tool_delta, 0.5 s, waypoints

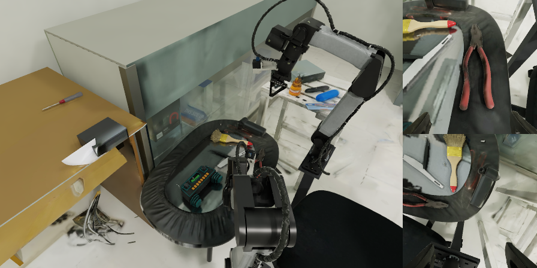R 276 530 844, -25 97 6, 24 0 97, 72. L 163 726 570, 34 55 76, 91 -1 -41, 79. Camera 795, 0 67 74, 100 0 0

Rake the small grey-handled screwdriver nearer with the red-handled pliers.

R503501494500504500501 L501505500497501502499
